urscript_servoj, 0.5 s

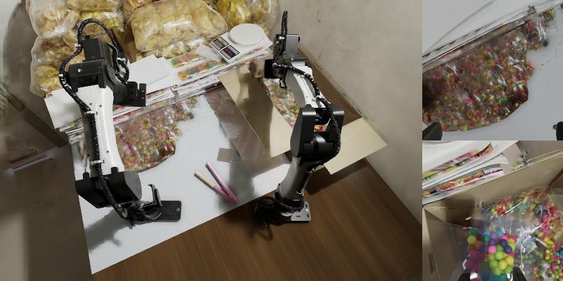R joints 2 103 89 -31 0 -1, 501 -217 208, 71 2 -70, 4 -100 1, 33. L joints 12 77 98 -84 5 12, 274 276 306, 46 0 -89, 0 -100 -1, 94. Camera -198 8 896, 48 2 -88, 1 -100 -1
servoj([0.0263, 1.7921, 1.5446, -0.5361, -0.0067, -0.0187]) # right
rq_move(166) # right
servoj([0.2164, 1.3428, 1.7069, -1.4684, 0.0918, 0.2015]) # left
rq_move(0) # left

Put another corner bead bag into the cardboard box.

servoj([-0.1662, 1.9751, 1.4833, -0.2253, -0.1238, -0.1198]) # right
rq_move(180) # right
